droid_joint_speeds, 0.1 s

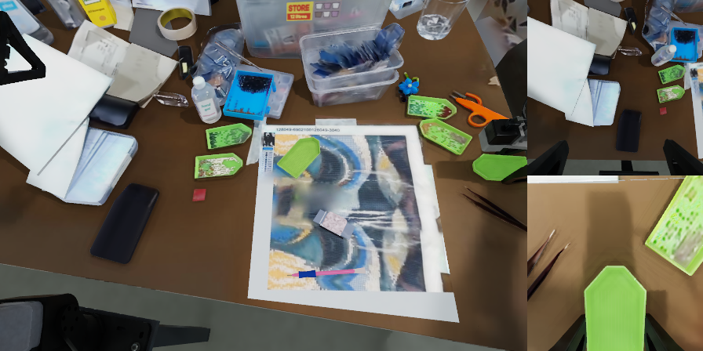R joints -14 121 88 -61 -18 -108, 378 -344 14, 0 34 -94, 100 6 2, 50. L joints 12 77 99 -85 6 11, 275 356 294, 44 0 -90, 1 -100 0, 92. Camera 60 -5 540, 42 14 -90, 16 -98 -8

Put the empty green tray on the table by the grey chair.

[0.00, -0.04, 0.03, -0.02, -0.02, 0.01, 0.24, 0.00, 0.00, 0.00, 0.00, 0.00, 0.00, 0.00]
